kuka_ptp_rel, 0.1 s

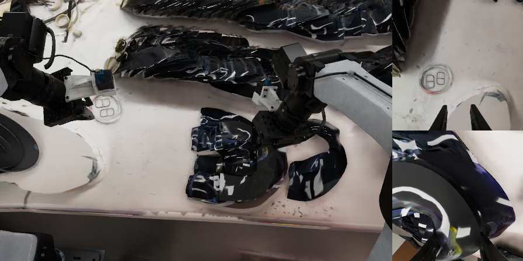R joints 22 114 83 -66 -18 2, 297 -122 61, -22 25 -94, 29 -91 -31, 51. L joints 4 88 66 -58 21 75, 306 264 128, 20 -34 -92, -95 -31 -9, 30. Camera 18 13 723, 41 3 -91, 11 -99 2

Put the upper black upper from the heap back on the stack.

R: PTP_REL {A1 0.00, A2 -0.03, A3 -0.08, A4 0.07, A5 0.00, A6 0.02}
R: GRIP(48.1)
L: GRIP(29.5)
